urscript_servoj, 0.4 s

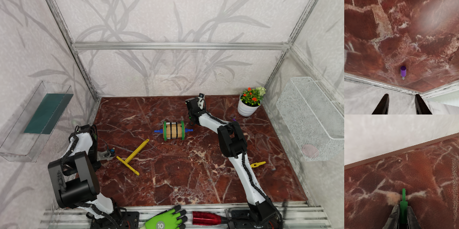R joints 24 153 121 -10 38 29, 632 -129 16, 79 -31 -53, -37 -93 0, 10. L joints 22 91 58 -61 -20 76, 205 446 64, -20 28 -94, -81 -58 0, 35. Camera -124 66 885, 63 -1 -78, -1 -100 1
servoj([0.4166, 2.6747, 2.1061, -0.1683, 0.6558, 0.5137]) # right
rq_move(228) # right
servoj([0.3872, 1.5928, 1.0094, -1.0717, -0.3434, 1.3197]) # left
rq_move(159) # left

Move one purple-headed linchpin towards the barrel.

servoj([0.4286, 2.5850, 2.0847, -0.2334, 0.6418, 0.4971]) # right
rq_move(249) # right
servoj([0.4158, 1.6292, 0.8965, -0.9178, -0.3452, 1.3558]) # left
